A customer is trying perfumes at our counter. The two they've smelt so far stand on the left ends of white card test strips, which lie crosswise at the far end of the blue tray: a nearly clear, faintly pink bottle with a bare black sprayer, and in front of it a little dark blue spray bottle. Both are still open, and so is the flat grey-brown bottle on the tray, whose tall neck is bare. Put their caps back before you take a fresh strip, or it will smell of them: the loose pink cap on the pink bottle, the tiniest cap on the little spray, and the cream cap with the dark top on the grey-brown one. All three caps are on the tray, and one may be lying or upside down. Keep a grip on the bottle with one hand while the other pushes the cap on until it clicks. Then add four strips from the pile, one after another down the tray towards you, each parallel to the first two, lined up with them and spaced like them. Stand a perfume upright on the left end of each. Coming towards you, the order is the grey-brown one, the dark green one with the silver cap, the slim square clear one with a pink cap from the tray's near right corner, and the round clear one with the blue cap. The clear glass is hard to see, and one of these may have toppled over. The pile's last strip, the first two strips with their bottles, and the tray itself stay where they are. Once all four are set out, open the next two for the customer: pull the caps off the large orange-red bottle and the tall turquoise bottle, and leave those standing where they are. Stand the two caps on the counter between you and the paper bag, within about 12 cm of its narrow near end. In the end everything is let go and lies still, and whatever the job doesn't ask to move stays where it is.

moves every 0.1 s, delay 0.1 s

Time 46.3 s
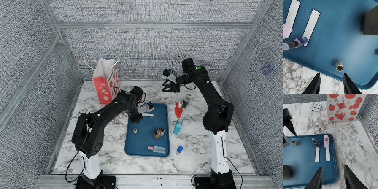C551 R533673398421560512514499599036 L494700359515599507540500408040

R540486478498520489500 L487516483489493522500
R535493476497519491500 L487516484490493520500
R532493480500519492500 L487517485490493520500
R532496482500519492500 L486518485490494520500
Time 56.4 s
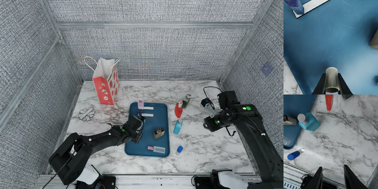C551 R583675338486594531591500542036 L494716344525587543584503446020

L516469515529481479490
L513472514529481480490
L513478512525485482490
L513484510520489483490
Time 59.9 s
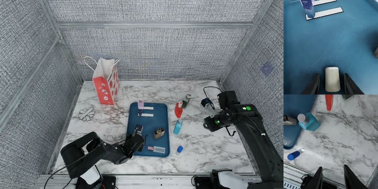C551 R583675338486594531591500542036 L496722343526565571593502464043

L496480488498498500500
L492483483492498504500
L489488484485498507500
L489491487479498510500
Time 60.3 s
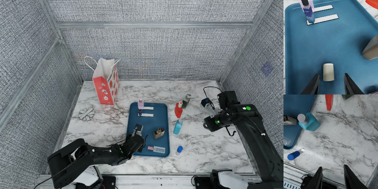C551 R583675338486594531591500542036 L497715340528566570593499463043

L489499490475499512500
L488506491472500514500
L488509493471500514500
L490510493470501514500
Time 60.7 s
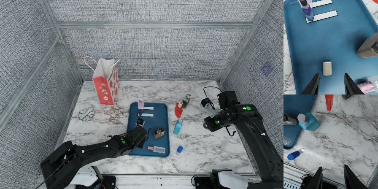C551 R583675338486594531591500542036 L497709340523579556593499463043

L491509494470501514500
L492507494471502513500
L492507494471502513500
L491508494470502513500
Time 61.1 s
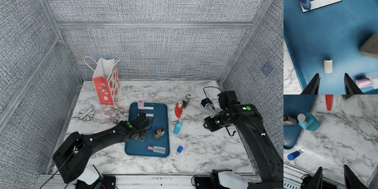C551 R583675338486594531591500542036 L498709342514593534593499464043

L491507494470501513500
L491506494470501512500
L491505493470501512500
L491504494470501512500
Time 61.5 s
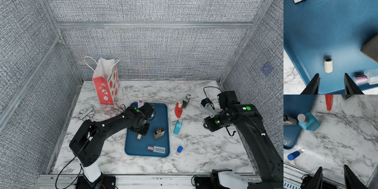C551 R583675338486594531591500542036 L499709345506599511594498465043

L492507495470501512500
L492509495472501512500
L490508491477501510500
L488510487484501507500
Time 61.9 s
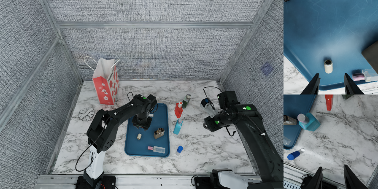C551 R583675338486594531591500542036 L501710349497599489594499465043

L487510485489500505500
L490511489492500504500
L491515491493500504500
L491517492493500504500
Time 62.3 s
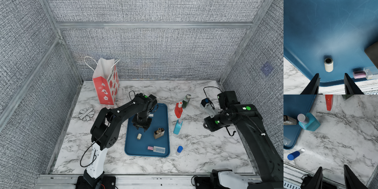C551 R583675338486594531591500542036 L500711348495598483593499464043

L491519492494500504500
L492518493494500503500
L493515495495500503500
L495512496496500502500
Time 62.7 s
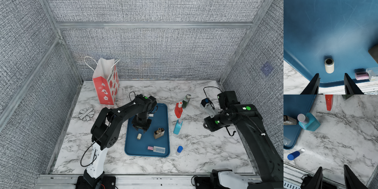C551 R583675338486594531591500542036 L499713347494598482593499464043

L494512496495499502500
L494511495495499503500
L493511495495500503500
L494509495496500503500
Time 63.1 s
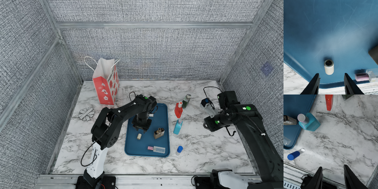C551 R583675338486594531591500542036 L499714347494598481593499464043

L495505496497500502500
L497501498
L498500498
L498500498
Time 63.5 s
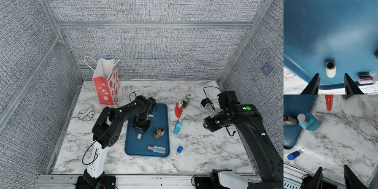C551 R583675338486594531591500542036 L498716346492597479593500465043

L499500498
L499500498
hold
hold
hold
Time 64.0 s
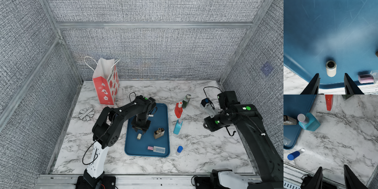C551 R583675338486594531591500542036 L498716346492597478593500464043

hold
L499505497
L498510494500498500500
L499509495
L504507500502498498500
L507505504504498497500
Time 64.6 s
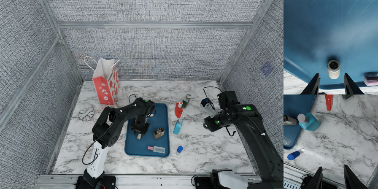C551 R583675338486594531591500542036 L495719342489596474594501465043

L507506504504498497500
L505506503504498498500
L506506504504498498500
L506506504504498498500
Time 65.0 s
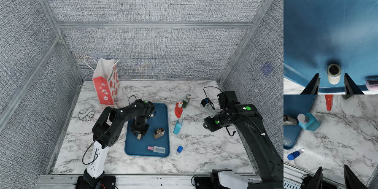C551 R583675338486594531591500542036 L495722342490596474594501465043

L506505505504499498500
L506503505504499498500
L506501505504499498500
L506501505504499498500
